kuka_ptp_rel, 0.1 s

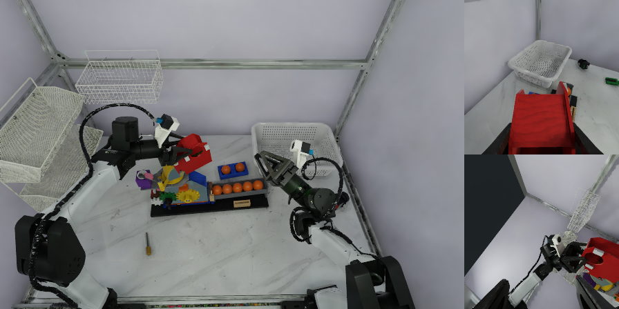R joints 11 74 33 74 -40 89, 317 -134 370, 52 74 43, 56 8 -82, 67. L joints -11 96 83 -15 50 20, 427 92 295, 41 -86 -31, -90 -44 3, 56. Camera -120 -41 891, 65 -2 -76, -2 -100 1

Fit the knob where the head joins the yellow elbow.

R: PTP_REL {A1 1.04, A2 0.44, A3 0.91, A4 -3.23, A5 1.26, A6 -0.12}
R: GRIP(67.5)
L: PTP_REL {A1 -0.02, A2 -0.13, A3 -0.63, A4 0.55, A5 -0.21, A6 -0.04}
L: GRIP(14.1)
